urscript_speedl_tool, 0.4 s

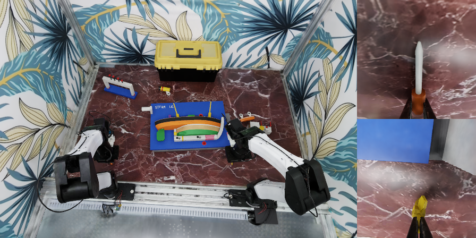R 255 934 327, 0 100 0, 99 0 11, 3. L -305 962 325, 0 99 -11, 100 0 5, 13. Camera 979, 1 87 50, 100 -1 0

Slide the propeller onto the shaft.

speedl(in_tool([0.065, 0.003, -0.163, 0.10, 0.12, 0.11]), a=5) # right
rq_move(255) # right
speedl(in_tool([0.026, 0.121, -0.106, -0.32, -0.05, 0.19]), a=5) # left
rq_move(255) # left
